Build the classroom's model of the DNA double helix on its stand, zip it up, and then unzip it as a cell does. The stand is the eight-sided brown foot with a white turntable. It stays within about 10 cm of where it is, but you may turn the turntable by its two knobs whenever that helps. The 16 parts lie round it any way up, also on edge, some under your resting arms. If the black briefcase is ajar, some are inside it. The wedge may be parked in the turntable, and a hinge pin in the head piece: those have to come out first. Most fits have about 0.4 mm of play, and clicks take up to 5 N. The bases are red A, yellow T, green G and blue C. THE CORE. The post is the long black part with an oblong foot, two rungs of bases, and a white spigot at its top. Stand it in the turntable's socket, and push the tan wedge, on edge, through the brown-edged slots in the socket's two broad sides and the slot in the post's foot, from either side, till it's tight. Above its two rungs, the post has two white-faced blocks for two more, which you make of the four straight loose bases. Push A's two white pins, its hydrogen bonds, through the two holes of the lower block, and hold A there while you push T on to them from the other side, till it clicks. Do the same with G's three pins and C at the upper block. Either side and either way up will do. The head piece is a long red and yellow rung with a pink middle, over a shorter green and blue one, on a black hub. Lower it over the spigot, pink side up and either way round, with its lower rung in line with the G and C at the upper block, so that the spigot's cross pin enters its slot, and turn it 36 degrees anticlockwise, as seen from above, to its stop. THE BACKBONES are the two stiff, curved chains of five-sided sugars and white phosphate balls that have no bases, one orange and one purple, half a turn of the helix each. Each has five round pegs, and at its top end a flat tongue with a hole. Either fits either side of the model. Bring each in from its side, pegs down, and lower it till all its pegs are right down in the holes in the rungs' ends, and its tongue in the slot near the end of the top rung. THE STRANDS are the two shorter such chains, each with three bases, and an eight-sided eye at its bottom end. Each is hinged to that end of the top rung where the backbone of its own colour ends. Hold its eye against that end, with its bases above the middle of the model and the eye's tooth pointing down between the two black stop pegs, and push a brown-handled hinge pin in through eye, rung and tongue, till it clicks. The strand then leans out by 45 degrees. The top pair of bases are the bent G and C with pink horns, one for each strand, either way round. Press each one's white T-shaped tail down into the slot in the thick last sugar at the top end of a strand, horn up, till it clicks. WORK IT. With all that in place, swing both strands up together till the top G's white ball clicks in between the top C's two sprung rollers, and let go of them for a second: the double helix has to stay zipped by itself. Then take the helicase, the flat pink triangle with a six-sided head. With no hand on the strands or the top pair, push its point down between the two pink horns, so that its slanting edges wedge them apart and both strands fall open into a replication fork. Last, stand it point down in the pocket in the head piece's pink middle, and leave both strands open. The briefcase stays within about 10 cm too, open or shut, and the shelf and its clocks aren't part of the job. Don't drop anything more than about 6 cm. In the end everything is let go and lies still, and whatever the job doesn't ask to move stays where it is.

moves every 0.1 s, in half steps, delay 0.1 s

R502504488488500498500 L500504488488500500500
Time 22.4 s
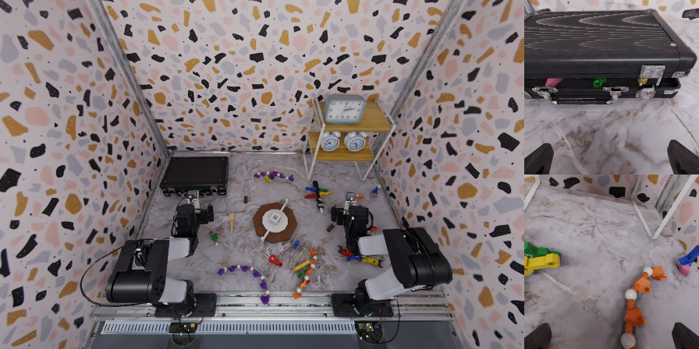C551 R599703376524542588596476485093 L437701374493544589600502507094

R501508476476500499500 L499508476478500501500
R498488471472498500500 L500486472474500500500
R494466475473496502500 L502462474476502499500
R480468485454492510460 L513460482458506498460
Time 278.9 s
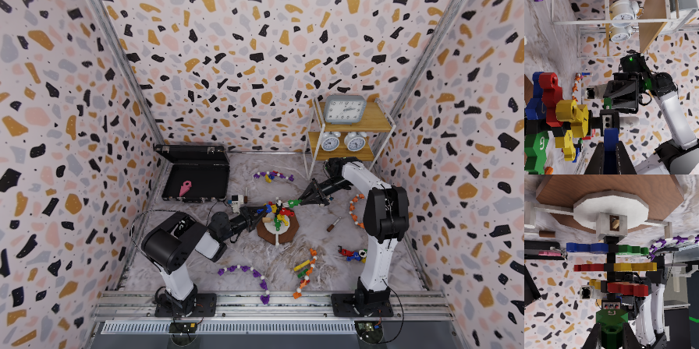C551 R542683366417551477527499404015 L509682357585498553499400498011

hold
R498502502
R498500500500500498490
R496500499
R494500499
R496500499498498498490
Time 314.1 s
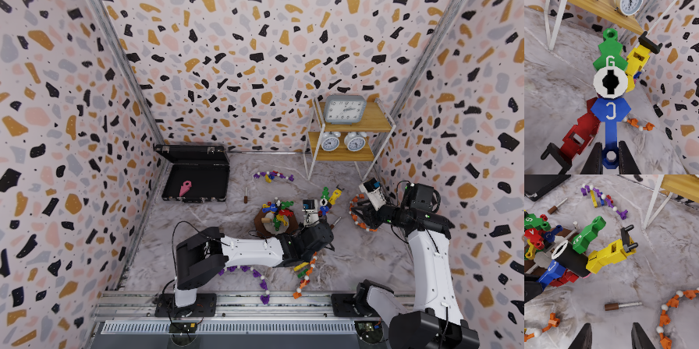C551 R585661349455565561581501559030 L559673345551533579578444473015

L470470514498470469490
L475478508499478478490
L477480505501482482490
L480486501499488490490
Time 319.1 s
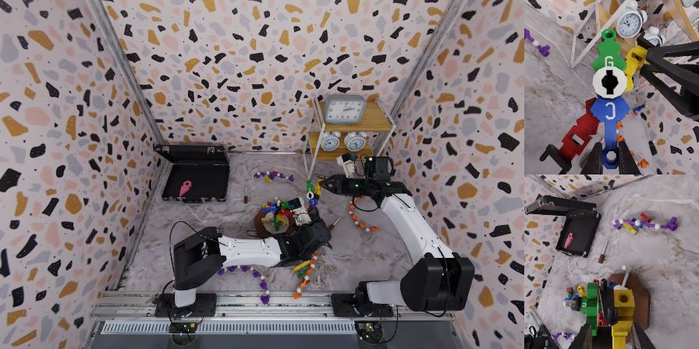C551 R559659372431555548571563530030 L551670350537527589572432491015

R501516496494502497500 L513486496501504494490
R501516496494502497500 L513486496501504494490
R501516496494500497500 L513486496501504494490
R501514496494500499500 L513484496501504494490
R501514496494500499500 L513484496501504494490
R501514496494500497500 L513484496501504494490
R503514496494502497500 L511484495501504494490
R503514496494502497500 L510486497501502494490
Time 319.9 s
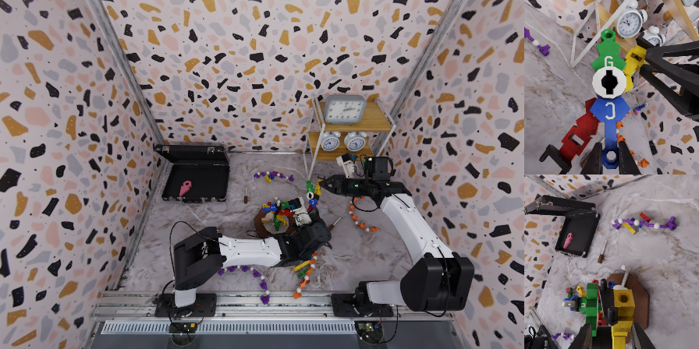C551 R559659372432555548572563529030 L552670350538528588572432490015

R501514496494500497500 L510486497501502494490
R501512496 L504490499
R505502497 L473526516500490512490
R505502497 L474526514500490512490
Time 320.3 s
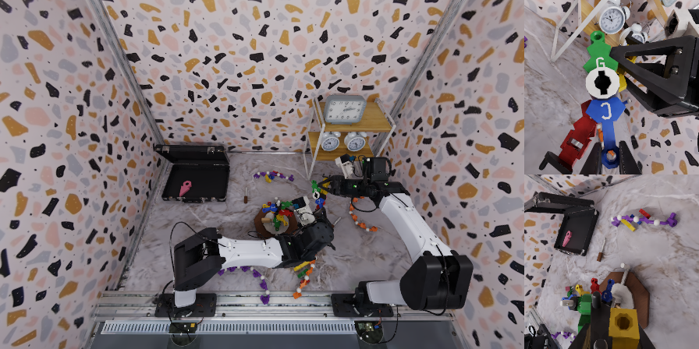C551 R559661372432556547572564529030 L556665348545524586566426486016

R505502497 L474524514500490512490
R505502497 L476524515500490512490
R505502497 L476524513500490512490
L476524513500492512490
R500494498 L478524511499492510490
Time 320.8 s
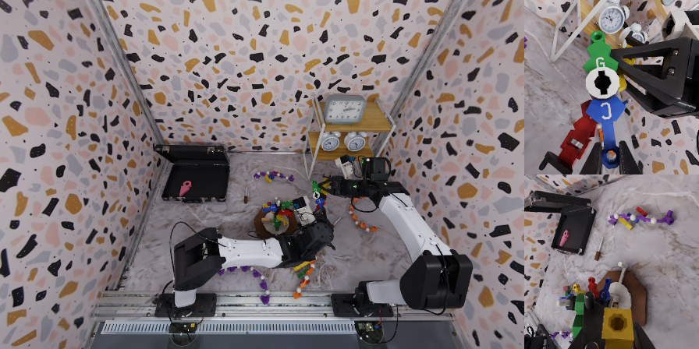C551 R559662372433558546573563527030 L556665348545524586567427485015

R500490498 L480520511499492508490
R498486498 L483518508497492506490
R499484504508500503500 L483520506497492508490
R499482506508500503500 L485522506497494508490
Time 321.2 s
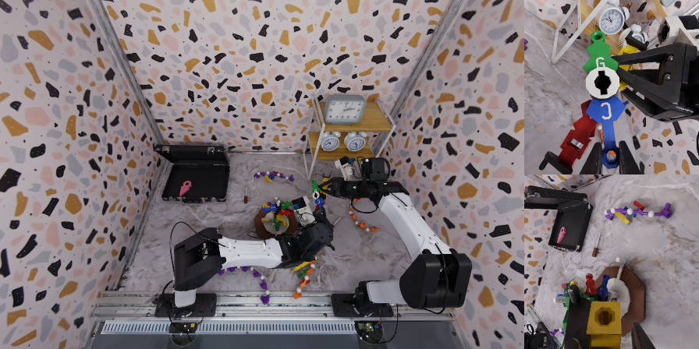C551 R560664371433560545573563525030 L556665348544523587567427485015

R499482506508500503500 L487520504497496508490
R499482504508500503500 L492516503497498506490
R499484504508500503500 L493510503
R498486502 L495504503
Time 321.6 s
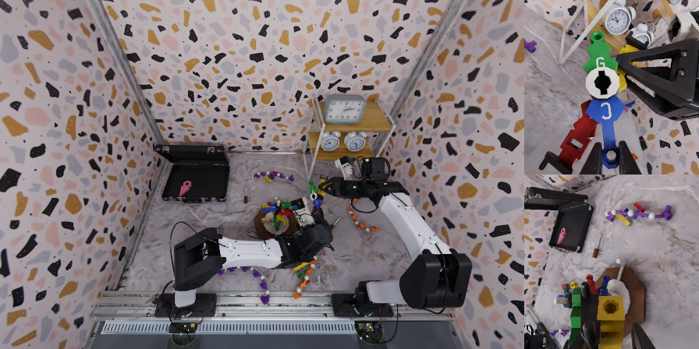C551 R560663371433559545573563526030 L554667348542525587570429487015

R498490500
hold
hold
R500504500
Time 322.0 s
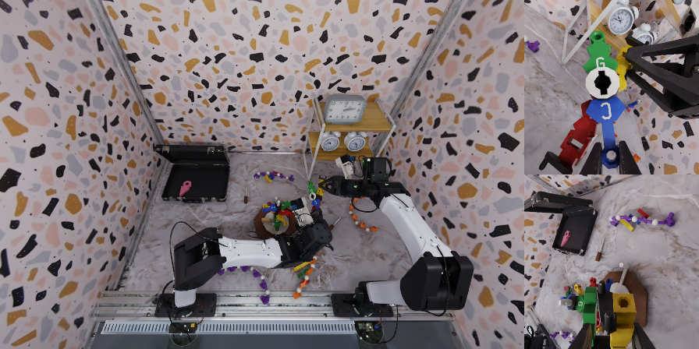C551 R559661372432557547572563528030 L554668348541526587570430488015

R500504498
R502506498
R502508498
R502508498
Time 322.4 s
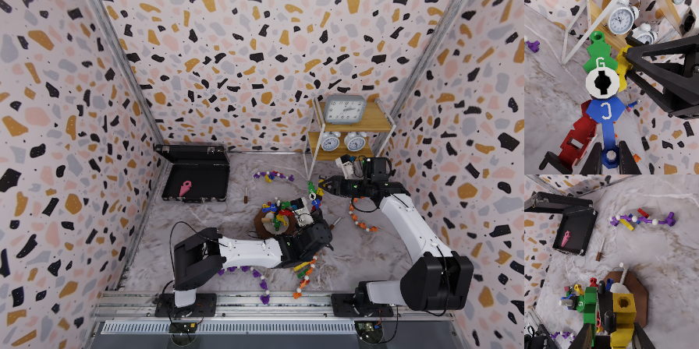C551 R559661371432557547572563528030 L554668348541526587570430488015

R500506498
hold
hold
R500500500500500500470
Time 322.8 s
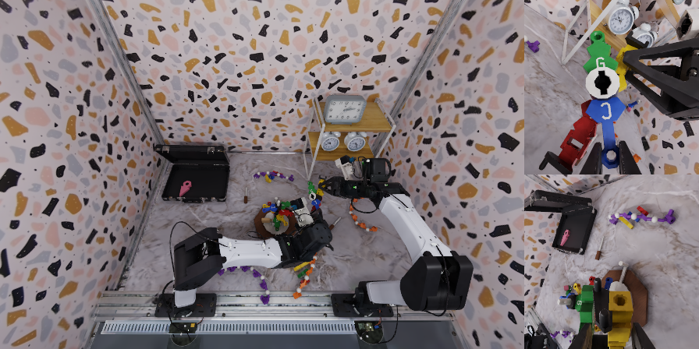C551 R559662371432557546572563527030 L554668348541526587570430488015

R500500500500500500470
R496498497500498500487
R500500498500498500487
R500498498500498500487
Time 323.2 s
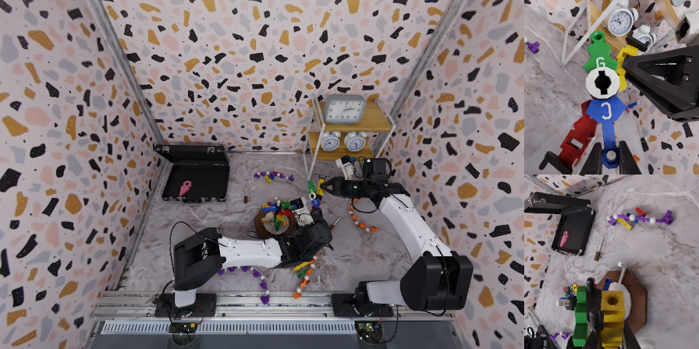C551 R560662371433557547573563526014 L554667348541525588570429488015

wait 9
L502502498500500500516
L500502500500500500516
L500502500500500502514
R501498508
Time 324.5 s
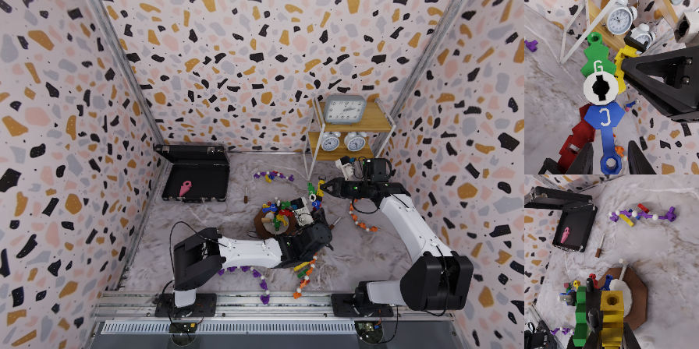C551 R559662370432558545572563528014 L554667348542525587569429487030

R503496510502506500490
R503496510502506500490
R503496510502506500490 L494498487500502500500
R503498510 L488492474500504500500
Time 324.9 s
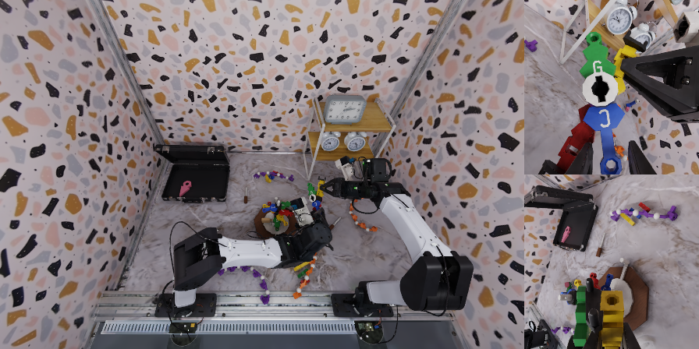C551 R559662370431557545572564528014 L554667348542525587569429487030

R503500508 L485490465
R503502505 L485488463500506500500
L493500452499514508500
L496514445500522516500
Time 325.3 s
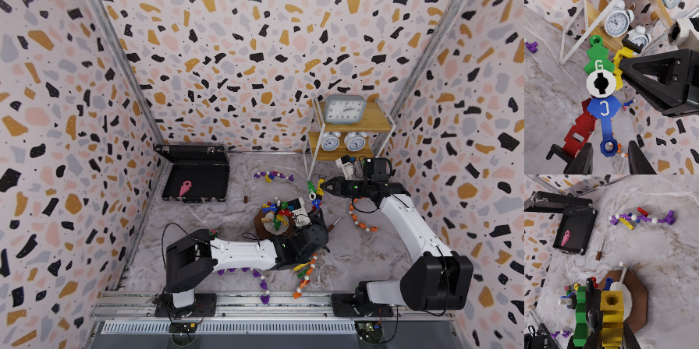C551 R560661371432557547572564528014 L551665345544525586568428486030

L502526470503538537500
L509534495504552555500
L502534527508564568500
L489534549511572574500
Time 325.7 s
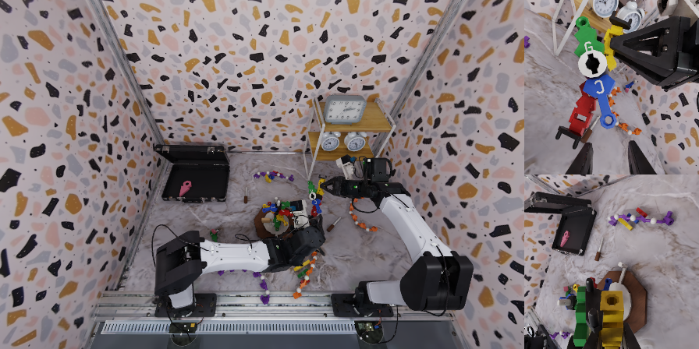C551 R560662371433557547572563527014 L551667342554532578575440473030

R492498513525490479490 L476518551514580569500
R486494528552478461490 L471500544518586559500
R469488532572468448490 L467488532519584547500
R461486531579464443490 L464482523521582537500
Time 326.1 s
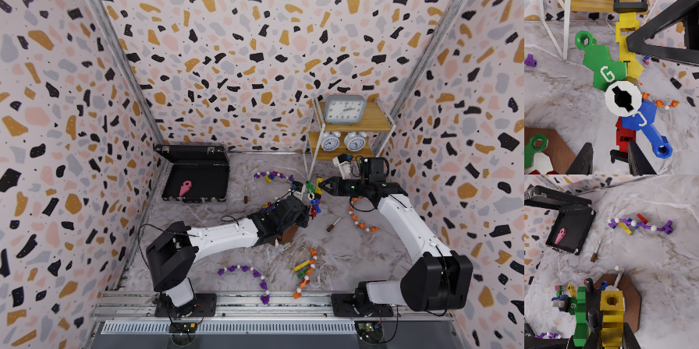C551 R557661373435557550576552539014 L543670356562547563578469446030

R452482523581462445490 L462480515520574527500
R451474519580464447490 L460476512519570519500
R452470511576466452490 L463476505519560511500
R452468507571470458490 L470472500518552505500
